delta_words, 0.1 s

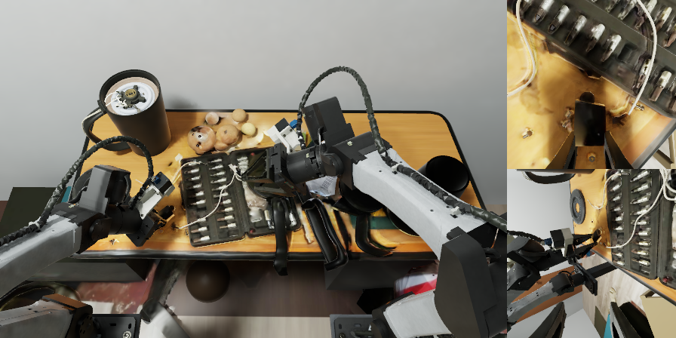R 0 645 339, -84 54 0, 54 84 -2, 43. L -215 790 318, 39 85 35, 71 -3 -70, 27. Camera 826, 0 87 49, 100 0 0

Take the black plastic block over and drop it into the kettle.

R right 0 tipaway 0 open 1 L right 17 up 44 away 2 tipaway 3 cw 12 tipright 7 close 7
